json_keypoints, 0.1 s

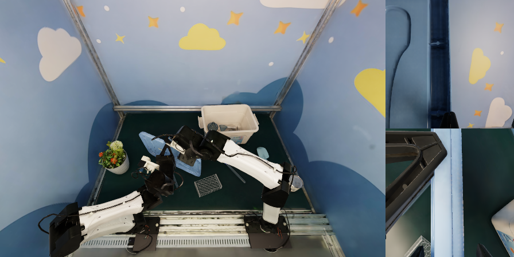R 244 79 274, 44 34 -83, 86 -43 28, 48. L 259 159 298, 99 6 8, -8 4 100, 1. Camera -119 50 884, 64 -1 -77, -1 -100 0
{"right": {"points": [190.7, 39.0, 373.6, 214.9, 94.0, 264.4, 273.1, 64.5, 283.5]}, "left": {"points": [139.2, 151.7, 288.4, 257.8, 159.0, 308.5, 259.5, 158.1, 288.1]}}

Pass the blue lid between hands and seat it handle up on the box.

{"right": {"points": [190.7, 39.0, 373.6, 216.8, 93.1, 265.0, 271.2, 65.5, 282.9]}, "left": {"points": [139.2, 151.7, 288.5, 257.8, 159.0, 308.3, 259.5, 158.2, 288.4]}}
